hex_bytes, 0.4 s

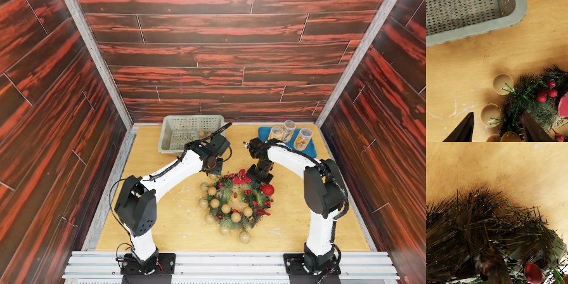R 182 825 421, -15 97 -18, 79 1 -61, 0. L -18 735 469, 3 90 43, 98 5 -18, 56. Camera 892, -1 77 64, 100 1 0

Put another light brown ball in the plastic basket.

8008008007FF8007FBFE55FF8C28087D47757E5653
